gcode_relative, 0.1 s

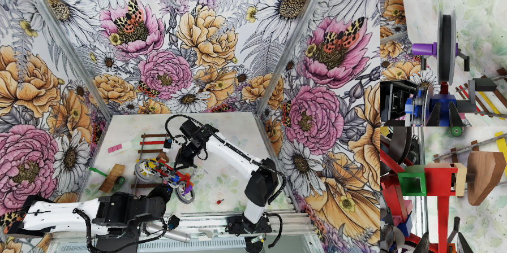R 216 31 222, -25 62 -74, 92 -8 -38, 32. L 107 55 231, 61 -49 -63, -26 62 -74, 10. Camera -98 -26 885, 63 -1 -77, -3 -100 0

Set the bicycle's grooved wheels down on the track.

T1 G91 G1 X-1.8 Y3.7 Z-3.1 A0.3 B0.1 C0.2 S30.7
T2 G91 G1 X0.0 Y0.0 Z0.0 A0.0 B0.0 C0.0 S0.0
